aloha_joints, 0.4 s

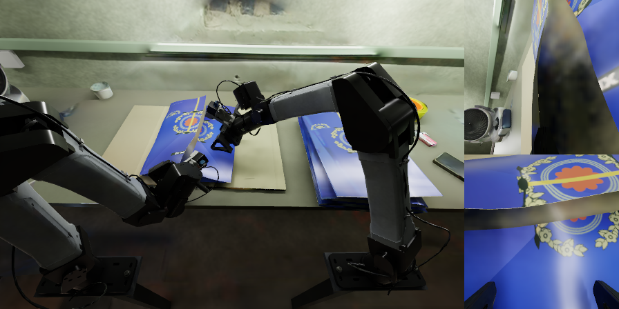R joints 36 125 86 -10 -25 -28, 404 45 48, 23 69 -69, 95 -31 1, 92. L joints -55 96 21 34 -67 31, 283 193 61, 92 28 -26, -13 -40 -91, 2. Camera -105 11 536, 66 -2 -75, -2 -100 1
[-0.961, 1.680, 0.365, 0.598, -1.163, 0.537, 0.02, 0.621, 2.187, 1.499, -0.179, -0.442, -0.483, 1.00]

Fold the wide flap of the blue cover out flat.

[-0.979, 1.685, 0.368, 0.597, -1.201, 0.509, 0.00, 0.621, 2.209, 1.450, -0.125, -0.439, -0.484, 1.00]
